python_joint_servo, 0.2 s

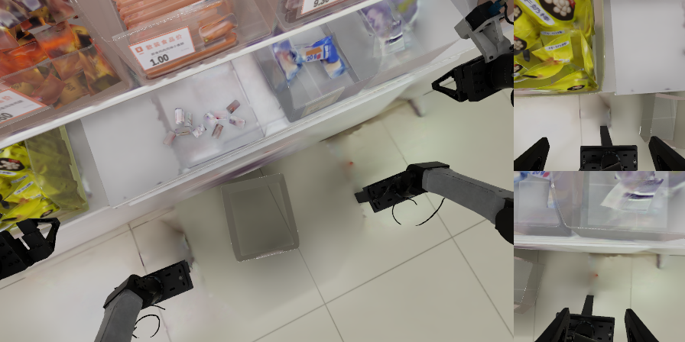R joints -15 61 87 -91 -8 -18, 191 -425 175, 45 3 -89, 8 -100 1, 52. L joints 22 64 90 -91 11 19, 197 445 183, 47 -2 -88, 1 -100 3, 95. Camera 69 53 625, 19 -7 -98, -37 -93 0
right.servo_j([-0.257, 1.067, 1.526, -1.585, -0.140, -0.311])
right.gripper.move(0.052)
left.servo_j([0.388, 1.110, 1.579, -1.591, 0.196, 0.323])
left.gripper.move(0.095)

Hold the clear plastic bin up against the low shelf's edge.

right.servo_j([0.074, 0.988, 1.390, -1.516, -0.074, -0.189])
right.gripper.move(0.047)
